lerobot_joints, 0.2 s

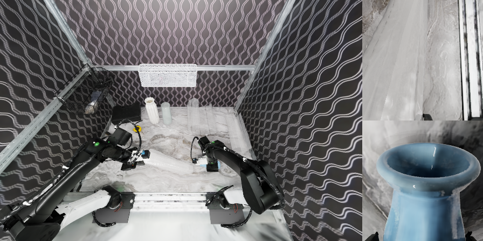R joints 23 83 44 -56 12 -63, 195 -261 34, 1 -23 -97, 100 -6 2, 76. L joints -27 63 61 -73 28 59, 147 142 190, -2 -52 -85, -100 -1 3, 4. Camera -55 -60 800, 63 0 -78, 0 -100 0
{"right_j1.pos": 23.3, "right_j2.pos": 82.5, "right_j3.pos": 44.1, "right_j4.pos": -56.0, "right_j5.pos": 12.4, "right_j6.pos": -62.8, "right_grip.pos": 80, "left_j1.pos": -26.8, "left_j2.pos": 63.0, "left_j3.pos": 61.3, "left_j4.pos": -73.5, "left_j5.pos": 28.1, "left_j6.pos": 59.3, "left_grip.pos": 4}

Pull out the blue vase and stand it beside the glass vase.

{"right_j1.pos": 23.4, "right_j2.pos": 83.9, "right_j3.pos": 43.9, "right_j4.pos": -57.0, "right_j5.pos": 13.0, "right_j6.pos": -62.2, "right_grip.pos": 36, "left_j1.pos": -26.8, "left_j2.pos": 63.0, "left_j3.pos": 61.3, "left_j4.pos": -73.5, "left_j5.pos": 28.0, "left_j6.pos": 59.3, "left_grip.pos": 0}
